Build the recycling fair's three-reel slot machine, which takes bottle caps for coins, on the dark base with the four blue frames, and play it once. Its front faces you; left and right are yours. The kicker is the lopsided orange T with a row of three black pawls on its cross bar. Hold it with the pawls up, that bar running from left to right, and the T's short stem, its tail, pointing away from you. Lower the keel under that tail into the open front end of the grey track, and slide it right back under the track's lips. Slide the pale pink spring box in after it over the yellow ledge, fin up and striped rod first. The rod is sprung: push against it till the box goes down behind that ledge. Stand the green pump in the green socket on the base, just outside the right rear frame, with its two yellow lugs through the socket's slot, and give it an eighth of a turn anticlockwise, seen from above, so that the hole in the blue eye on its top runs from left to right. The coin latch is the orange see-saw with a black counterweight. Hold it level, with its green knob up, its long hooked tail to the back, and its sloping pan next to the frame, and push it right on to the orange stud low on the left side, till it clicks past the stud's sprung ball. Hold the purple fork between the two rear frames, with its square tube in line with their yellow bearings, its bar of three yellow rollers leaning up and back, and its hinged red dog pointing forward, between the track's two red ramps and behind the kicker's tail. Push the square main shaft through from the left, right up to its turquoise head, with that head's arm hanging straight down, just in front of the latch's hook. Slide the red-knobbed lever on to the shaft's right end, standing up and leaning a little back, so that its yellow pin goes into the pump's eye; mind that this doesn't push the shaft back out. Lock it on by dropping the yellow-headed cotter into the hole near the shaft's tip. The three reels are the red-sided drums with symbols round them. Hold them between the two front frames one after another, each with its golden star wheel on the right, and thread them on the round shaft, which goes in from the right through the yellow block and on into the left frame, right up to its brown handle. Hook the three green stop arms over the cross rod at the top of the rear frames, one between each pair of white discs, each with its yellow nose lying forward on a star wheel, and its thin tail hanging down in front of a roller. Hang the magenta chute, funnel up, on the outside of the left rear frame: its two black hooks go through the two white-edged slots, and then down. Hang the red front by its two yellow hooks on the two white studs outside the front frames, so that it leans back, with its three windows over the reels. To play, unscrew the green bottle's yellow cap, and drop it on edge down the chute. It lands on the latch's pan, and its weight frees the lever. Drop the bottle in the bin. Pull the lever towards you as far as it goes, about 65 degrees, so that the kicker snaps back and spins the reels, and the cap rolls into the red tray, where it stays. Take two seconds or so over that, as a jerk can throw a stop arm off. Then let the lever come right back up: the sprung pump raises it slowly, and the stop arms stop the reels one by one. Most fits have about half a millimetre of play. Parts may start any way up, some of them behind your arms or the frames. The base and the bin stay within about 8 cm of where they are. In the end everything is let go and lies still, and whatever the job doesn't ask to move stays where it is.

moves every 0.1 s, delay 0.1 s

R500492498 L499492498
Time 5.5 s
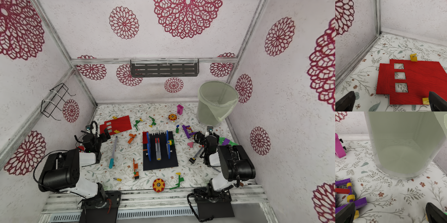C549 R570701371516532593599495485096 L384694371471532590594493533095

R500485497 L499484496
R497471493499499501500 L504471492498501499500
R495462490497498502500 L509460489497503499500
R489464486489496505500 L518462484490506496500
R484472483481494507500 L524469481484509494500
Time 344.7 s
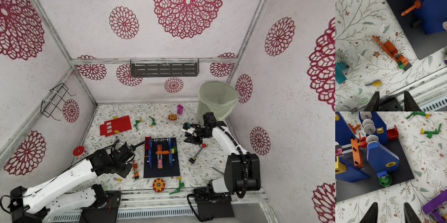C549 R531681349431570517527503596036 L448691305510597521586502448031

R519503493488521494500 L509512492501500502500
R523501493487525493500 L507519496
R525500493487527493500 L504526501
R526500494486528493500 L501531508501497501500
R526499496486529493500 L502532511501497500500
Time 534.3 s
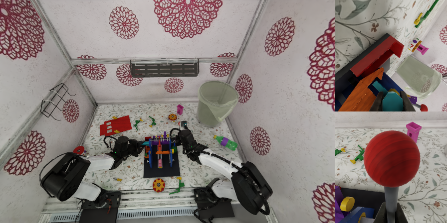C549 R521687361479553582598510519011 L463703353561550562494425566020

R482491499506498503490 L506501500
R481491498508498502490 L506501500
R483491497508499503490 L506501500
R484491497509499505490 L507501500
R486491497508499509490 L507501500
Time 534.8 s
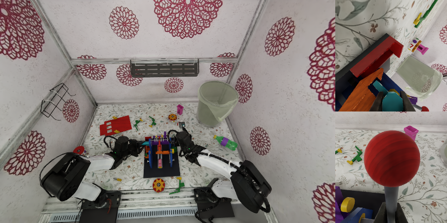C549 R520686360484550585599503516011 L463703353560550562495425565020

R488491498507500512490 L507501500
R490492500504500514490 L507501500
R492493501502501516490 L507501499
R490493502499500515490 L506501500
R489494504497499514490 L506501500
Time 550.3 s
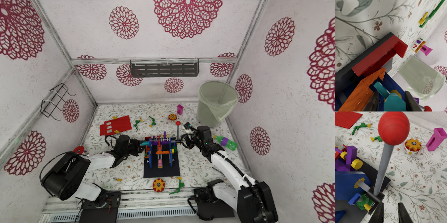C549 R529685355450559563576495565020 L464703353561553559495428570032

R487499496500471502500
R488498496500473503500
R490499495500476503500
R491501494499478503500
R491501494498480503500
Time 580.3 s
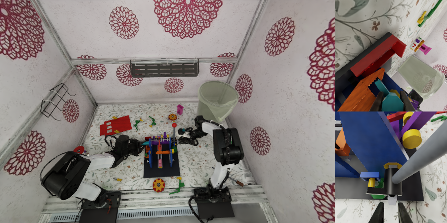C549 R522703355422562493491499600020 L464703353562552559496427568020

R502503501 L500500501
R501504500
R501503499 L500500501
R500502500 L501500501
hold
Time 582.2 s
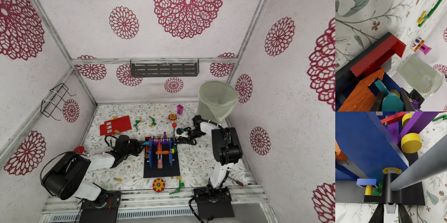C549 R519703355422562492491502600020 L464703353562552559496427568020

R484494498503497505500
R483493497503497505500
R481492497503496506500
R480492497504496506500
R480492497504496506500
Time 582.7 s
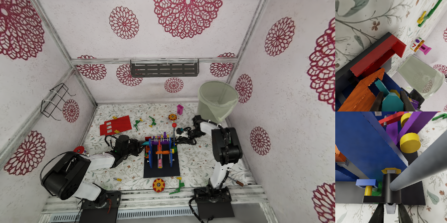C549 R519703355422563492492503600020 L464703353562552559496427568020

R480492497504496506500
R500500500500500500500
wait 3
R501499501
R504499501502499501500
R506499501
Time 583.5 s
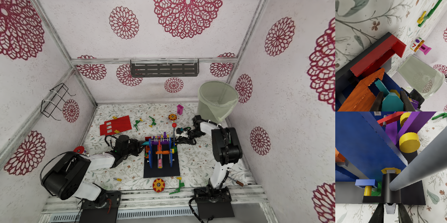C549 R519703355423563492492503600020 L464703353562552559496427568020

R507498501503499501500
R509498501503499501500
R506497501503499502500
R503497500
R501497499
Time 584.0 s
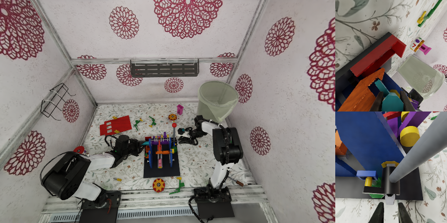C549 R522703355422563493491499600020 L464703353562552559496427568020

R500497499
R500497499
R499497499
R499498499
R499498500
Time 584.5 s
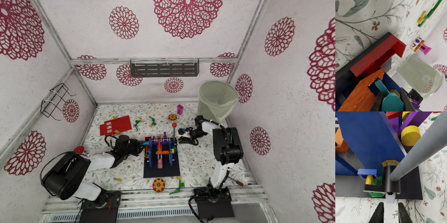C549 R522703355422562493490499600020 L464703353562552559496427568020

hold
hold
hold
hold
hold
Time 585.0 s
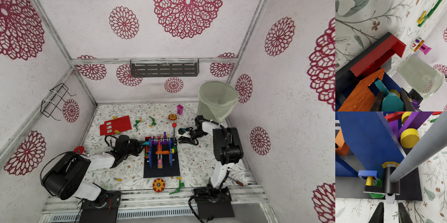C549 R522703355421561493490499600020 L464703353562552559496427568020

L499500502501499499490
L499500502499499499490
L499500502497499499490
L499500502496499499490
L499500502495499499490
L500500501494499499490
L500500501495499499490
L499500501496499499490
L499500502497499499490
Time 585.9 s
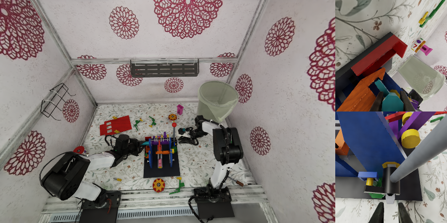C549 R522703355421561493490499600020 L464703353562553558495429570020

L499500502497499499490
L499500501497499500490
L499500501497499500490
L499500501497499500490
L498500501
L498500501
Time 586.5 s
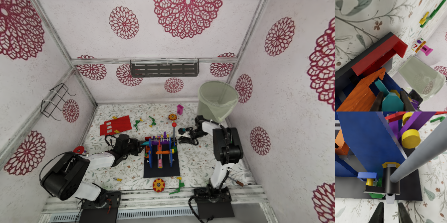C549 R522703355421561493490499600020 L464703353562553557495429571020

L498500501
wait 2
L499500501
hold
R497500499 L499500502
R494500499 L498500502
R492499498 L498500502
R490499499 L498500502
R491499499 L498500502
R491497500501499500500 L498500502
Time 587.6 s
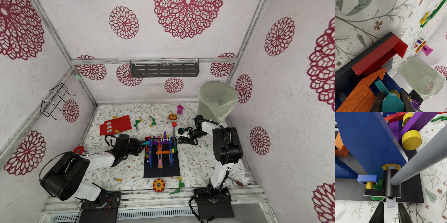C549 R521703355421561493491500600020 L464703353562554557495429571020

R492496501 L498500502
R491496500502499501500 L498500502
R490495501 L498500501
R490494501502499502500 L498500501
R489494501502499503500
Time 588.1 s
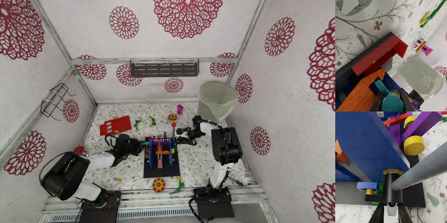C549 R519703354422561492490501599020 L464703353562554557495430571020

R490493501502499503500 L499500501
R489492500502499504500
R489492500503498504500
R487491500503498505500 L498500502
R486491499503498505500 L498500502
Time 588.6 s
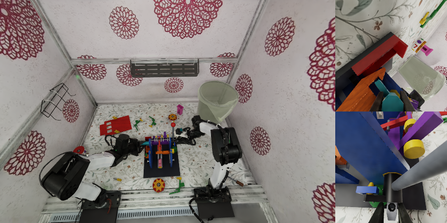C549 R518703354421561491490501600020 L464703353562554557495430571020

R484490499503497506500 L498500502
R485490499503497506500 L499500502
R485490499503497506500 L499500502
R485490499503497506500 L498500502
R485490499503497506500 L498500502
R485490498504496506500 L498500502
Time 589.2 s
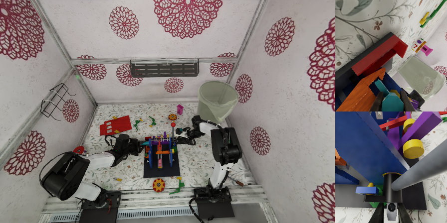C549 R518703354421561492491502600020 L464703353562554557495430571020

R485490499504496506500 L498500502
R485490499504496506500 L498500502
R485490499504496506500 L498500502
R485490499504497506500 L498500502
R485490499504497506500 L498500501
R485490499504496506500 L498500501
R485490499504496506500 L498500501
R487491499504496505500 L498500501
R488492498503496505500 L499500501
R493493499503497504500
R497494500503498503500 L499500502
R497494500503498503500 L498500502
R500495501503498502500 L498500502
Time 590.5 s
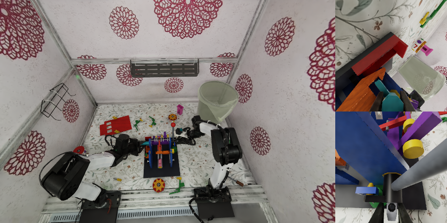C549 R518703354421561492491502600020 L464703353562554557495430571020

R503496502503499501500 L498500502
R504497502 L498500502
R507497502 L499500502
R508498502501500499500 L499500502
R510499502 L498500502
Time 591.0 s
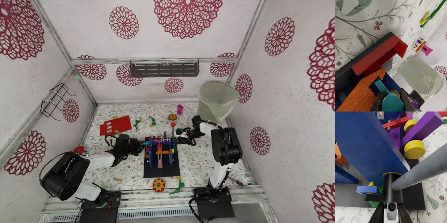C549 R518703354421561492490500599020 L464703353562554557495430571020

R509500502 L498500502
R508500503 L498500502
R506500503 L498500502
R506500504 L498500502
R506500504 L498500502
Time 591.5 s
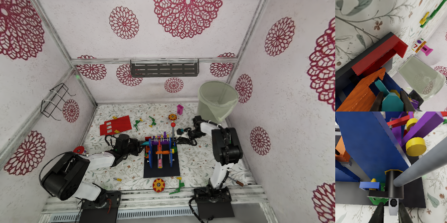C549 R519703354421561492489500599020 L464703353562554557495430571020

R505499504
R504500503 L499500501
R503502501 L499500501
R503503500 L498500501
R502503500 L498500502
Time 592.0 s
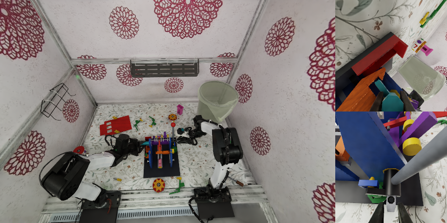C549 R520702355421561492490499599020 L464703353562554557495430571020

R502503501 L498500502
R501502501 L498500502
R501502501 L498500502
R501502500 L499500501
R501503499 L499500501
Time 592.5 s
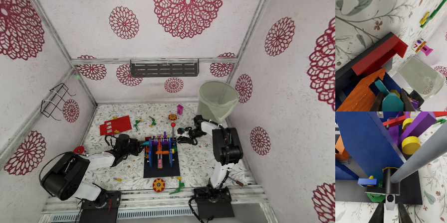C549 R520702355421561493490499599020 L464703353562554557495430571020

R500502499 L498500502
L498500502
L498500502
L499500501
L498500502498499499515
L498500502498499499515
L498500502498499500513
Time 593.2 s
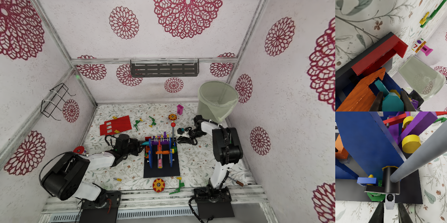C549 R520702355422562493490499599020 L464702354562553558494430571027

L497505498
L497505498
L497505498
L497505498
L497505498
